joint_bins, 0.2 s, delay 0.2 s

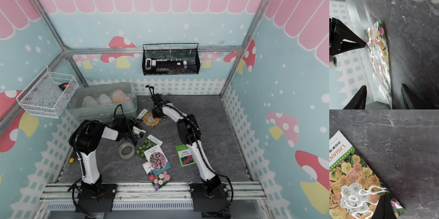R joints 30 145 125 -45 0 13, 508 -7 26, 36 21 -91, 30 -95 -11, 0. L joints -16 116 46 38 27 105, 432 113 31, 62 -63 -48, -35 33 -88, 50. Camera -119 -58 889, 62 -1 -78, -1 -100 0

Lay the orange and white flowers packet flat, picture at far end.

128 128 127 128 128 128 0 127 129 128 129 127 126 132
